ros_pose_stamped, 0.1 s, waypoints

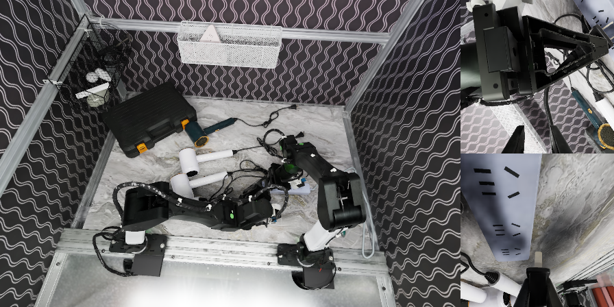R 238 -164 76, -15 42 -89, -99 -12 11, 13. L 217 -128 167, 90 -33 -29, -6 55 -83, 26. Camera -163 -30 988, 51 2 -86, 7 -100 1
right_pose: {position: {x: 0.2379, y: -0.1643, z: 0.0764}, orientation: {x: -0.721, y: 0.654, z: 0.204, w: 0.108}}
right_gripper: {position: 0.0134}
left_pose: {position: {x: 0.2167, y: -0.1276, z: 0.1668}, orientation: {x: -0.275, y: 0.754, z: -0.383, w: 0.457}}
left_gripper: {position: 0.0265}

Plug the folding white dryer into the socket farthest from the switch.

right_pose: {position: {x: 0.2395, y: -0.1642, z: 0.0797}, orientation: {x: -0.723, y: 0.652, z: 0.199, w: 0.114}}
right_gripper: {position: 0.0000}
left_pose: {position: {x: 0.1917, y: -0.1035, z: 0.1795}, orientation: {x: -0.309, y: 0.753, z: -0.385, w: 0.436}}
